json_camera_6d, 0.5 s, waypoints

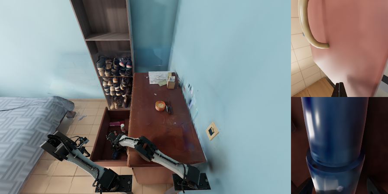R -247 473 992, -26 67 70, 94 35 1, 74. L -434 444 842, 67 53 53, 75 -47 -47, 0. Camera 839, 0 -70 -72
{"right": {"position": [-0.247, 0.473, 0.992], "rotation": [0.236, -0.655, 0.718, 0.937, 0.350, 0.012], "gripper": 0.074}, "left": {"position": [-0.434, 0.444, 0.842], "rotation": [0.000, -0.710, 0.704, 0.746, -0.469, -0.473], "gripper": 0.000}}

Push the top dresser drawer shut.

{"right": {"position": [-0.240, 0.426, 0.931], "rotation": [0.217, -0.675, 0.705, 0.958, 0.284, -0.023], "gripper": 0.074}, "left": {"position": [-0.433, 0.444, 0.842], "rotation": [0.000, -0.710, 0.704, 0.745, -0.470, -0.473], "gripper": 0.000}}
